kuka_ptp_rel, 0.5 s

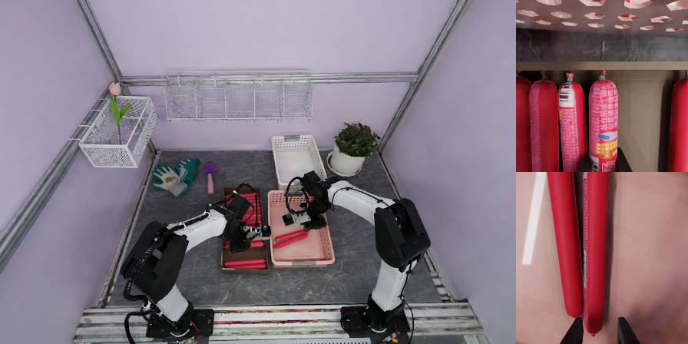R joints 26 109 77 -57 -13 -81, 300 -119 41, -7 22 -97, 96 27 -1, 28. L joints -32 95 53 -37 16 54, 239 99 23, 1 -34 -94, -100 -5 1, 16. Camera -113 67 870, 64 -1 -77, -2 -100 0

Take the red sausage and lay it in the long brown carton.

R: PTP_REL {A1 0.05, A2 -0.33, A3 -0.41, A4 0.42, A5 0.02, A6 0.24}
R: GRIP(27.5)
L: PTP_REL {A1 0.02, A2 0.06, A3 0.03, A4 0.23, A5 0.09, A6 0.13}
L: GRIP(10.3)
